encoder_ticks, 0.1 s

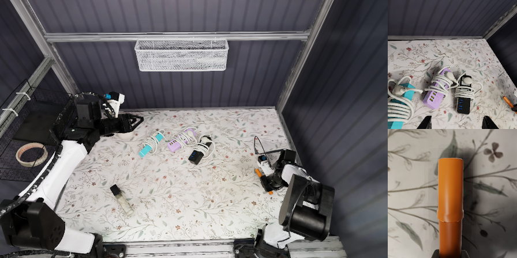R joints -24 88 41 -32 -9 -41, 260 -387 21, 24 7 -97, 31 -95 1, 16. L joints -6 86 77 -24 36 -14, 417 158 303, 62 -66 -43, -44 -74 51, 45. Camera -114 -52 904, 62 -1 -78, -3 -100 0
1775,3052,2515,1688,1944,1581,16,1978,3022,2929,1779,2455,1884,45

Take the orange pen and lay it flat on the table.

1773,3054,2490,1703,1941,1569,0,1978,3022,2929,1779,2455,1884,45
